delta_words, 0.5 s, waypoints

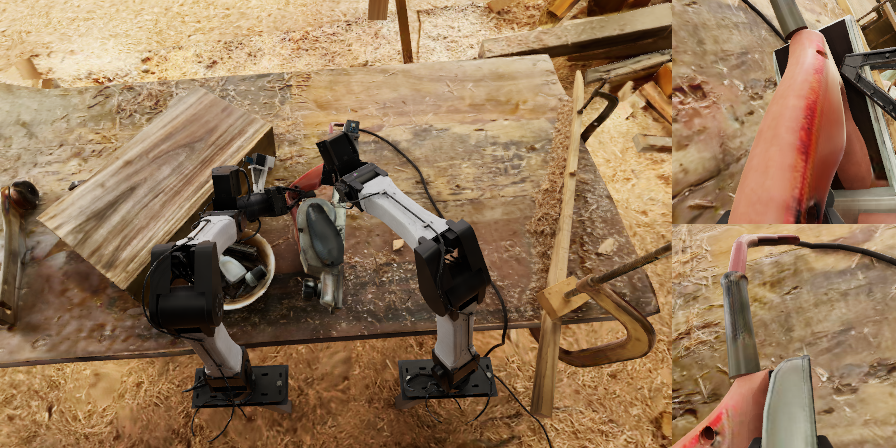R 6 820 581, -6 70 71, 98 16 -8, 25. L -107 850 519, 79 38 48, 59 -71 -39, 41. Camera 971, -1 89 46, 100 1 0

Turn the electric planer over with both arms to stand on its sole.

R right 80 down 62 near 13 tipaway 3 ccw 3 tipleft 26 close 25 L right 71 up 6 tipaway 2 cw 2 tipleft 35 close 41
